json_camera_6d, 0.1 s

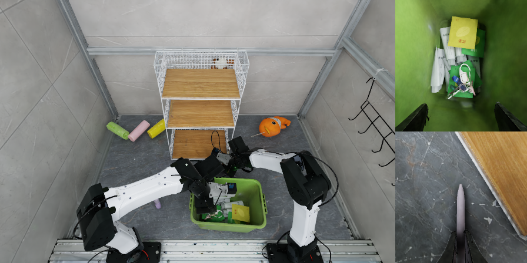R 121 188 976, -45 39 81, 50 -64 58, 9. L 52 260 736, 37 61 70, 0 75 -66, 80. Camera 883, 0 -65 -76
{"right": {"position": [0.121, 0.188, 0.976], "rotation": [-0.741, -0.664, -0.094, 0.499, -0.640, 0.585], "gripper": 0.009}, "left": {"position": [0.052, 0.260, 0.736], "rotation": [0.929, -0.242, -0.281, -0.004, 0.752, -0.659], "gripper": 0.080}}

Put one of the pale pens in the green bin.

{"right": {"position": [0.121, 0.168, 0.956], "rotation": [-0.737, -0.665, -0.121, 0.499, -0.656, 0.566], "gripper": 0.000}, "left": {"position": [0.052, 0.260, 0.736], "rotation": [0.932, -0.235, -0.275, -0.004, 0.754, -0.656], "gripper": 0.080}}
